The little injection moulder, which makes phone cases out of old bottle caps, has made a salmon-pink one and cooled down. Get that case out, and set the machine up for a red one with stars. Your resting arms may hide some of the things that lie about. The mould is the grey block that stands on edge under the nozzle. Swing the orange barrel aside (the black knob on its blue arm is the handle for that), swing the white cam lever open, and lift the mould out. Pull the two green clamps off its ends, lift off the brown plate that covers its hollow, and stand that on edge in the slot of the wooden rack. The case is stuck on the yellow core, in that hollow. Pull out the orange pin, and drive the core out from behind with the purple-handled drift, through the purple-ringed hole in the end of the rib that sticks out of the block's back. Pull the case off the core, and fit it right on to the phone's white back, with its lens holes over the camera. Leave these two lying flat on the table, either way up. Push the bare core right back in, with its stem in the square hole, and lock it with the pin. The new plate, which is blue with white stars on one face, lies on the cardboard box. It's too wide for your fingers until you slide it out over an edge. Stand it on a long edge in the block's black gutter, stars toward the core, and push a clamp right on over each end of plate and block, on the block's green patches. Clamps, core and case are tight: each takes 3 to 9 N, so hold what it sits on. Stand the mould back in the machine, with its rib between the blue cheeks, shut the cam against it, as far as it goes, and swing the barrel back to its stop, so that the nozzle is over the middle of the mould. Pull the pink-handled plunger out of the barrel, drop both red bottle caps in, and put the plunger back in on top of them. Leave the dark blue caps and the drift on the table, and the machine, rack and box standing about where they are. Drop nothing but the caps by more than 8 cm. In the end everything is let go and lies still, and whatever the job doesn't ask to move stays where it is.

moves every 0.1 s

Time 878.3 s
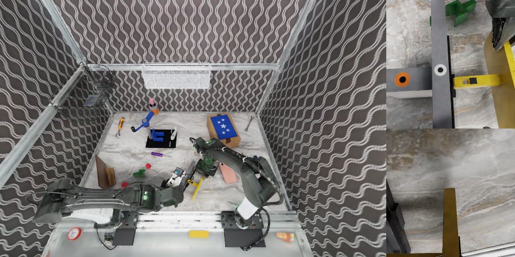C552 R514703323483596478588504452010 L487687310542571556583494445041

R502505501500503497491 L494498509505494503500
R502504501500502497491 L495498509505494503500
R503504501500502497491 L496498507504496503500
R503504501500502497491 L497499505503497502500
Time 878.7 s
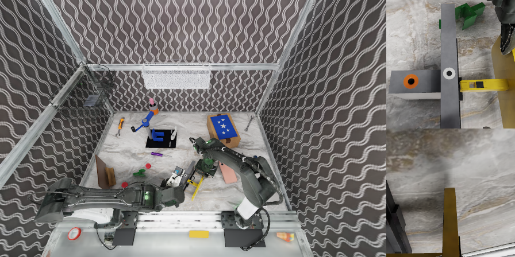C552 R514703323483596478587504451010 L487686312539570560585497448041

R503503501 L498499503
R502502500
R502501500
hold
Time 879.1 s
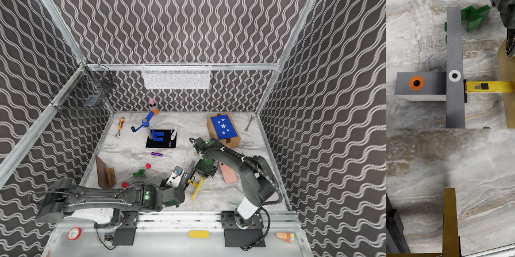C552 R515704323485596478586502450010 L486686313537569562586499449041

hold
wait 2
R497500501 L501508499
R495500502 L501515499
R494499503 L501518499
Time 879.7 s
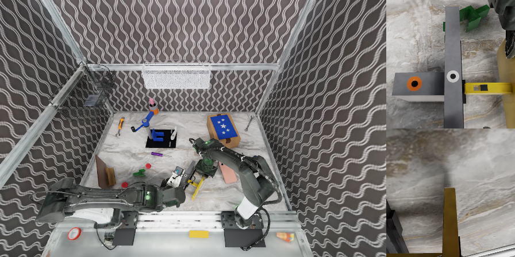C552 R515705323486596478587501450010 L486687313537569562586499449041

R492498506 L499520500
R490496509 L500517502500500499500
R491494509 L501512502
R493494507 L500511502
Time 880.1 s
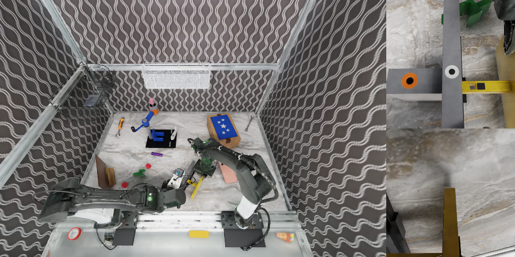C552 R514705323486596477587500450010 L487691313537569562586499449041

R495494505 L498512501
R495495504 L497515501
R495495504 L496516501
R496495505 L497515501
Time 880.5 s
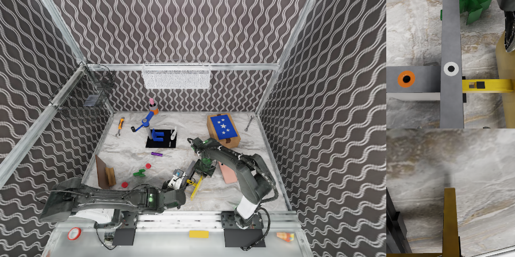C552 R513705323486596477587501450010 L487693313538569562586498449041

R497495504 L497511501
R498497502 L497508501
L497507501
L496507501
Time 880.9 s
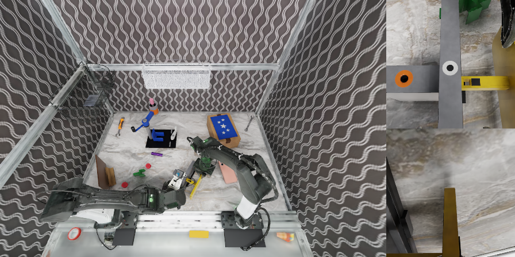C552 R512704325485597479587502450010 L487694313538569562586498449041

L496507501
L496507501
L497505500499500502467
L499503500499500501467
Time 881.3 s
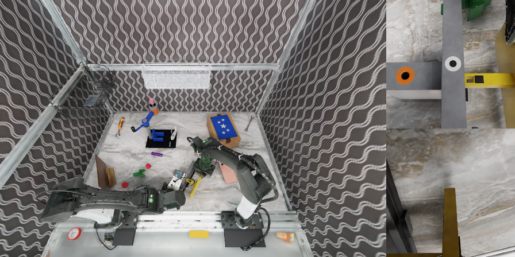C552 R512704325485597479587502450010 L486695312538569562586498449026

L500502500499500501483
L499502500499500501492
L499502500499500501492
L500501500499500500492
L500501500
L500501499
L499501499
L499501500
R499500501 L500501500
R498499502 L500501499
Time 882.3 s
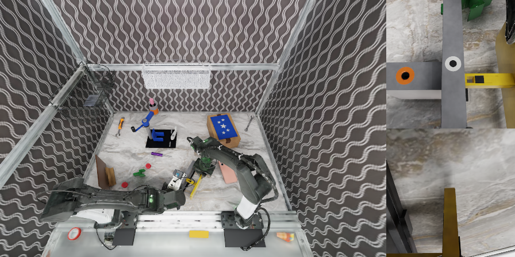C552 R512704325485597479587502450010 L486695312538569562586498449018

R498499502 L500501499
L500501500
L500501500
R500502499 L500501500
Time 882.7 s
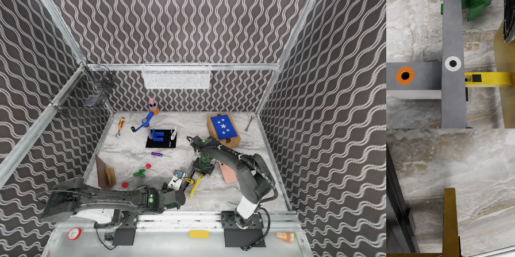C552 R512703325485597479587502450010 L486695313538569562586498449018

hold
hold
R498501501
R496500502
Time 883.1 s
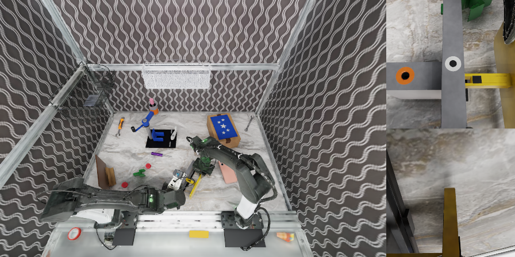C552 R512704325486597478587502450010 L486695313538569562586498449018

R494500504
R493500505
R492499505
R490500505
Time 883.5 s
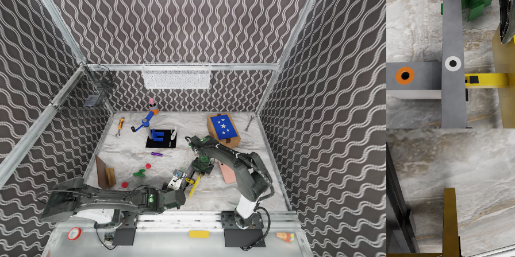C552 R511704326487597477587500450010 L486695313538569562586498449018

R489500506
R487501507501500503491
R485501508501500504491
R484501508501500504491
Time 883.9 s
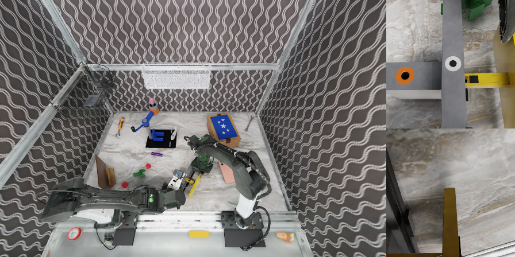C552 R511703326490596476587497450010 L486695313538569562586498449018

R484502508502500505491
R484502508503500505491
R500500500500500500491
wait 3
R499501501502500503491
R500502502503500505491
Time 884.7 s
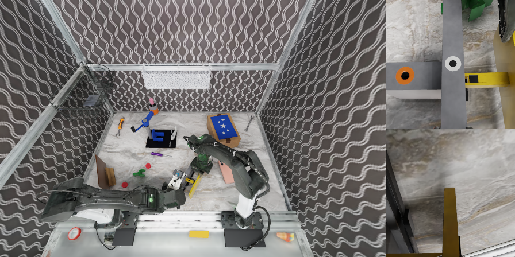C552 R511703326491596475587495451010 L486696313538569562586498449018

R502503501503500506491
R504503499503500507491
R502502499503500506491
R501498500503499506491
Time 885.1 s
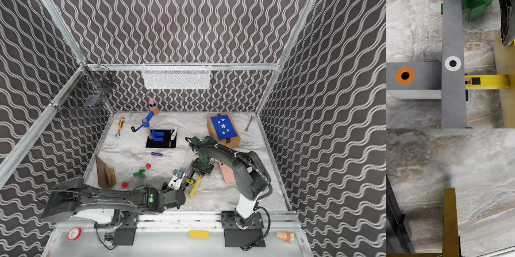C552 R512705325488596476587498450010 L486696313538569562586498449018

R500495501503499505491
R500495500502499504491
R501495499501499503491
R501495499501499503491
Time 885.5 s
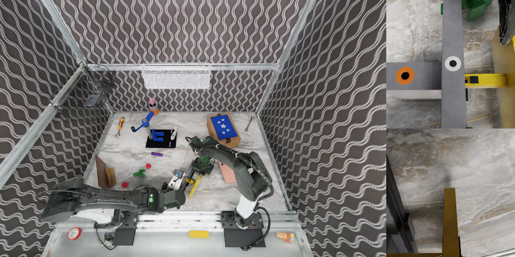C552 R511705326487597478587501450010 L486696313538569562586498449018

R501496499
R501497499
hold
hold
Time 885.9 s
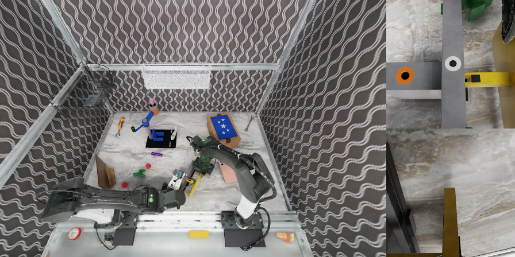C552 R511704326485596479587503451010 L486696313538569562586498449018

hold
hold
R501501500
R501501501
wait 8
R497500501
R494500501500499500491
R494500501
R493500502500500500491
R492500504499502500491
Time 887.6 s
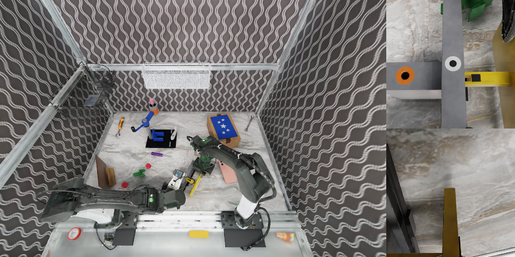C552 R512704326485596478587503451010 L486696313538569562586498449018

R490500505
R488500505
R489500505
R489500507500501500491
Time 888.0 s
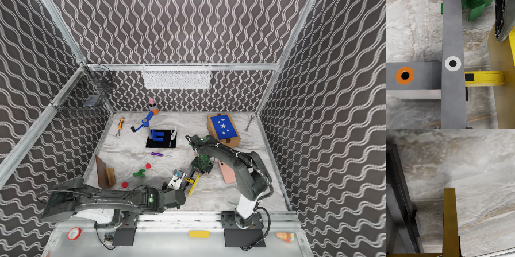C552 R510704327485596478587503451010 L486696313538569562586498449018

R488500508
R488500508
R489500507
R492500505
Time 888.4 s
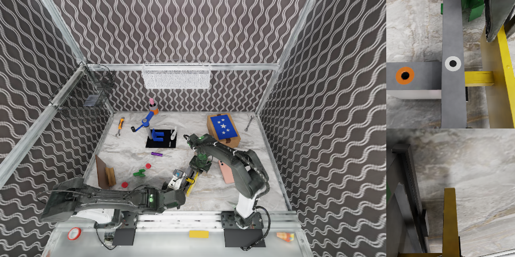C552 R508704328484596477587503451010 L486696313538569562586498449018

R494500504
R495500503
R495500503
R496500503
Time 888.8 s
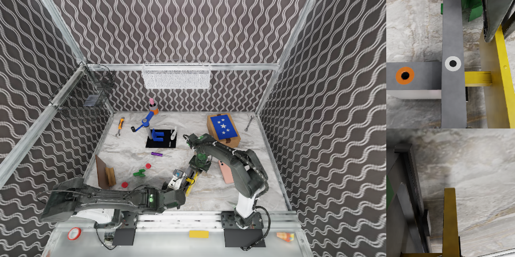C552 R507704329485596477587502451010 L486696313538569562586498449018

R497500503
R497500503
R497500503
R497500503
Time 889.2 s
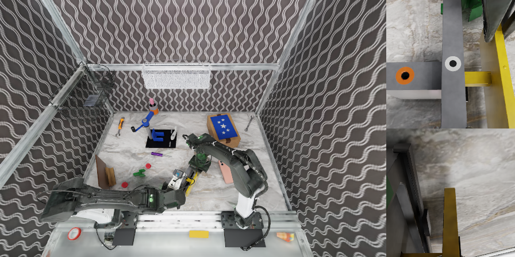C552 R507704328485596477587501450010 L486696313538569562586498449018

R498501502
R498501502
R498501502
R498501502501500501514 L499501500500500501527
R498501502501500501513 L499500500500500501527
R499500501501499501511 L500498501501500500518
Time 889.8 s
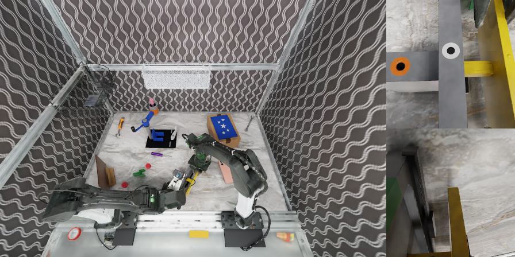C552 R506704330484596479587503450022 L485698312536572559586500449043

R502500498 L502491504503499497500
R503500497 L503490504504499496500
R503500497 L503490504504499496500
R503482496 L496475493504499497500
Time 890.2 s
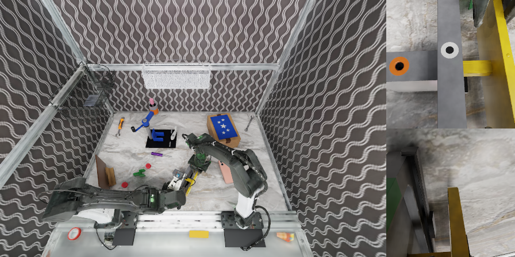C552 R506704330484596479587503450022 L485698311536572559586499449043

R503465496500500500500 L487460483504498498500
R503453498502500501500 L482449472503499499500
R504448498 L480446469
R500461495506500498540 L479467481501497503500
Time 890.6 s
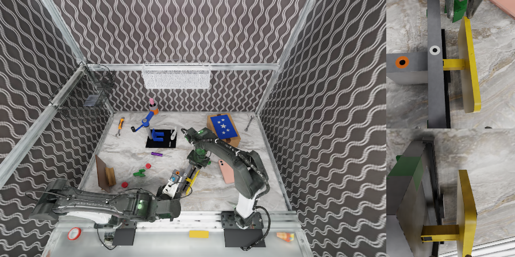C552 R504693332482597482586507450031 L484682302543569559584494446043

R496476493508500496540 L480488494501496505500
R494490487508500493540 L483502503502496506500
R493494488509502493527 L489502504502497505500
R492494492510503494517 L493500503502498503500
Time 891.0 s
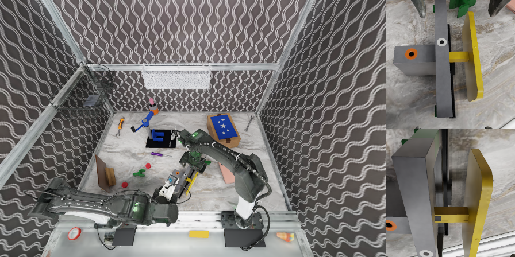C552 R499690328486598487588507453085 L481681300540570559585496447043

R491493495511503495500 L494500503502498503500
R497507495507503495500 L497499503
R502518496503503495500 L498499502
R507519498501503496500 L501498501
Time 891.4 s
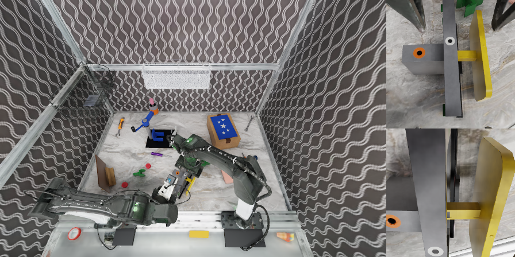C552 R495692326488599492588507454087 L479681301537570561586499449043

R509523499500503496500 L502498500
R508524500501502496500 L502499500
R508525500501502496500
R508521500501501496500
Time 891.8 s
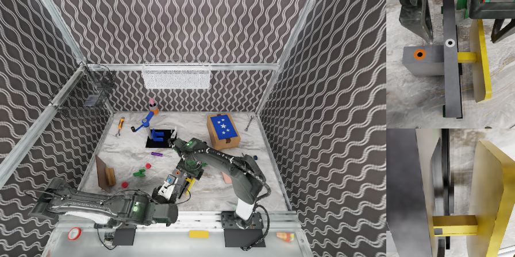C552 R496698325489599491588505452087 L480680301537570561586499449043

R507514501501501497500
R507509501501501497500
R504507503501501497460
R502507503501501497460
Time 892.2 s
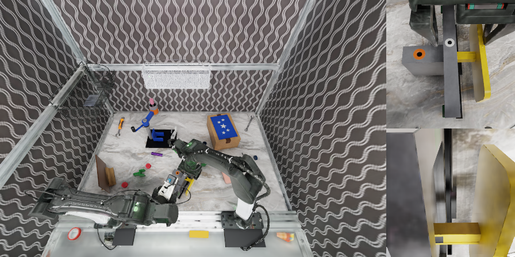C552 R495700326488599492588506452059 L480680301537570561586499449043

R501507504501501497460
R499505505501501497460
R501505504500501496469
R506505500498501494489
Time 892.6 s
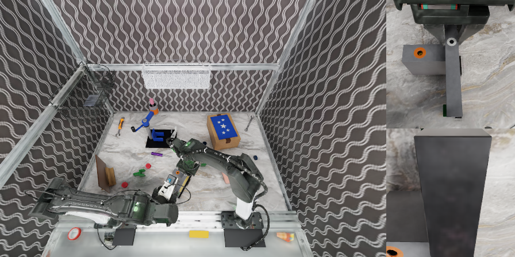C552 R492700328486599493587509452018 L480680301537570561586499449043

R508505498498501493492
R506505499498501493492
R504505500499501494492
R505505500499501495490
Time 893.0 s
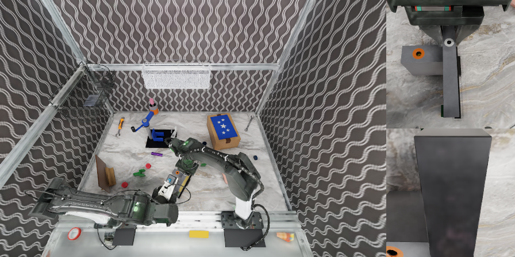C552 R492700328488599492588506452018 L480680301537570561586499449043

R506505499499501496490
R507505499499501496490
R507505499499501496490
R507505499499501496490
R506505499499501496490
R506505500499501496490
R506505500500500496490
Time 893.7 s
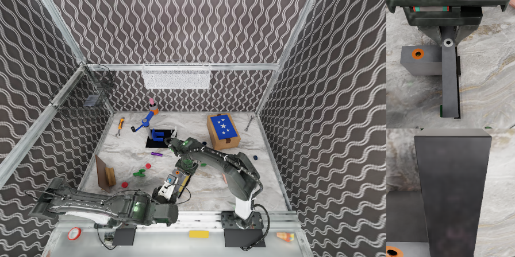C552 R492700328489599492588506452018 L480680301537570561586499449043

R506504499500500497490
R506504499500500497490
R506504499500500497490
R506504499500500497490
R506504499500500497523
R506504499500500497523
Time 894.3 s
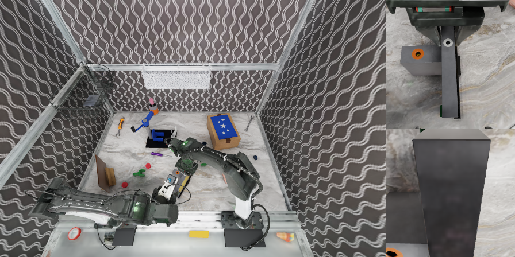C552 R492701328490599492588505452031 L480680301537570561586499449043

R505504499500500497517
R502499499
R500496499
R499496499
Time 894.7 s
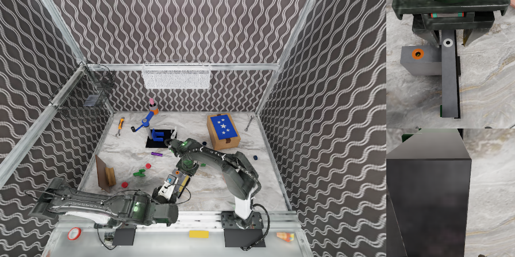C552 R493702328493599492588502452039 L480680301537570561586499449043

R501473501502499502500
R504450503505497503500
R516448508510495502500
R528454512515494501500
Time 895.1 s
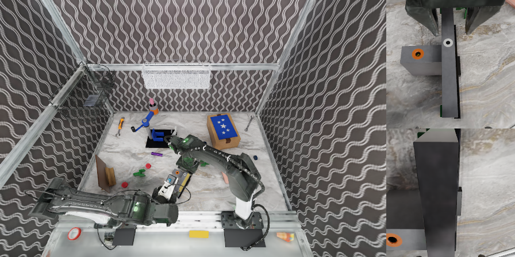C552 R495693329493600496588505453039 L480680301537570561586499449043

R541469511517491499500
R547481514518490497500
R539488514516490497500
R535489517518489498500
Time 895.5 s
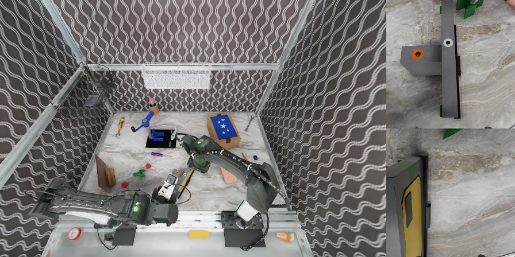C552 R509688330497600508591506460039 L480680301537570561586499449043

R534490520521488500500
R529491519519489500500
R530493522521489501500
R529496525522488501500
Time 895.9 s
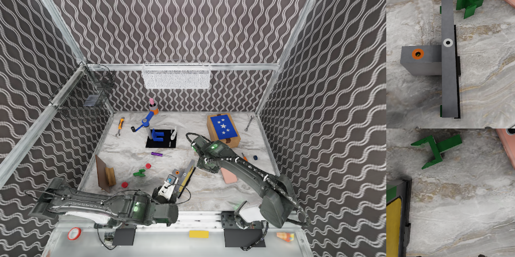C552 R521688332498598522594509469039 L480680301537570561586499449043

R525499522520489501500
R525499523521488501500
R524501526523487502500
R523502525522488501500
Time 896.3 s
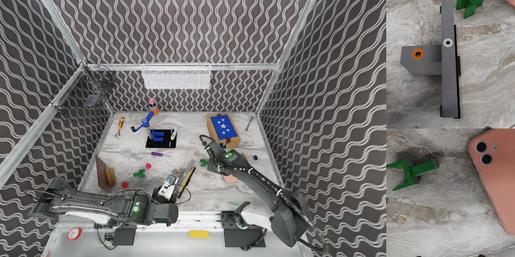C552 R533692334497594534597512477039 L480680301537570561586499449043

R524500527523488501500
R523498531525486501500
R522498530524487501500
R521498529525485501500
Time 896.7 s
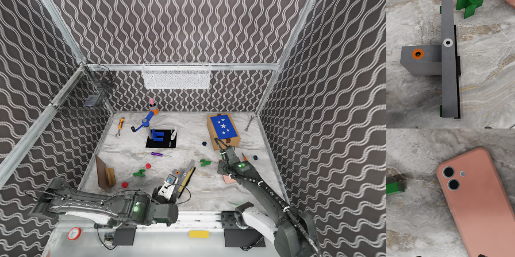C552 R545697336497588547598512484039 L480680301537570561586499449043

R520496531527483501500
R518494530525485501500
R518491531527483500500
R520488534529481499500
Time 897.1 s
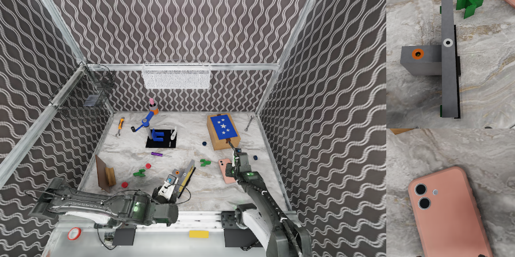C552 R556703339494582558599513492039 L480680301537570561586499449043

R519487531528482499500
R520484532530481498500
R521480534532479497500
R519480532530481496500
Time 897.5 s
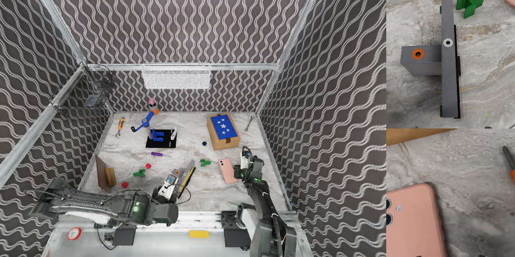C552 R565706342490573567599514499039 L480680301537570561586499449043

R522479531531480494500
R520474531532479493500
R523474529531481493500
R513472525527483492500
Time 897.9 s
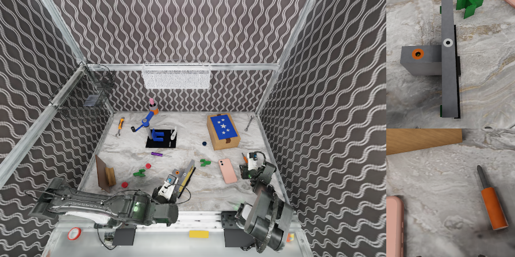C552 R575709345484563576599515508039 L480680301537570561586499449043

R509472523525484492500
R509473520523486492500
R512478517521489494500
R512478516519490494500
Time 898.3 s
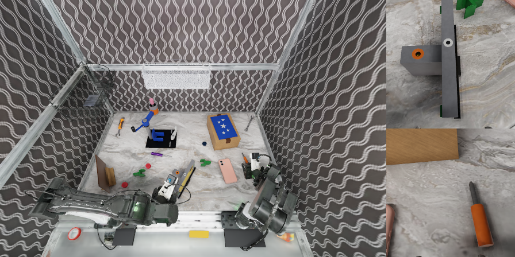C552 R579709348479554582598512517039 L480680301537570561586499449043

R510477516519490493500
R509476516517491493500
R510476516517491493500
R511476516516492493500
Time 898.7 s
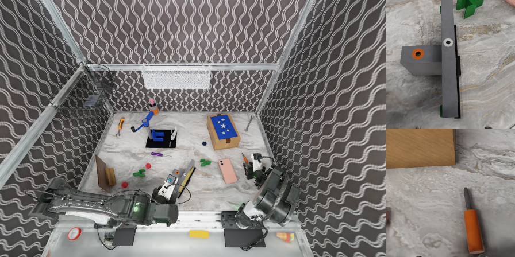C552 R581709349477549584597510521039 L480680301537570561586499449043

R512478515516492493500
R508478513514493493500
R506478512513493494500
R504478511512494494500
